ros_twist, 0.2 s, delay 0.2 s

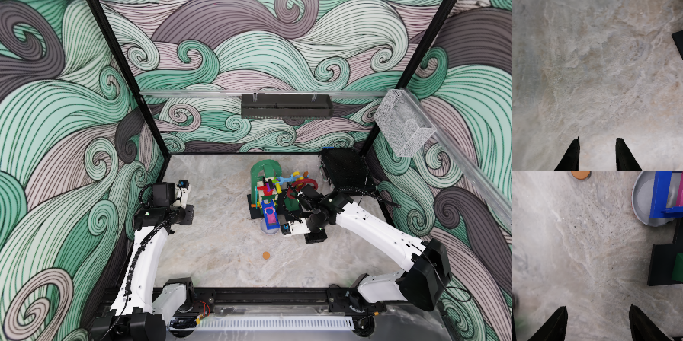R 197 -131 135, 7 13 -99, 98 15 9, 57. L 263 315 185, 55 -4 -83, -13 -99 -4, 32. Camera -126 57 887, 64 0 -76, 0 -100 0

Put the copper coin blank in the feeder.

right_twist: {linear: {x: -0.030, y: 0.114, z: -0.051}, angular: {x: -0.17, y: 0.02, z: 0.71}}
right_gripper: {position: 0.058}
left_twist: {linear: {x: -0.008, y: 0.009, z: 0.012}, angular: {x: 0.01, y: 0.01, z: 0.04}}
left_gripper: {position: 0.033}
